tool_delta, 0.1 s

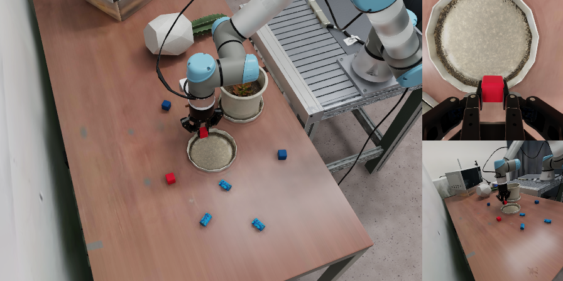R -27 1096 745, 0 100 0, -94 0 -33, 27. Camera 1153, 0 84 54, 100 0 0

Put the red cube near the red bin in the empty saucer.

R502483502500500496474
